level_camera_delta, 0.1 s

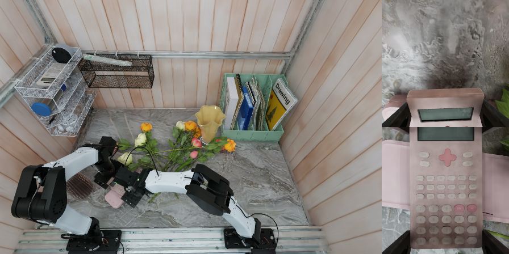R -239 839 316, -36 91 21, 48 -1 88, 80. L -350 842 376, 0 100 0, 48 0 88, 79. Camera 882, 1 77 64, 100 -1 0

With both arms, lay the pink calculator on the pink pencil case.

R500500500500500500489 L500500500500500500490
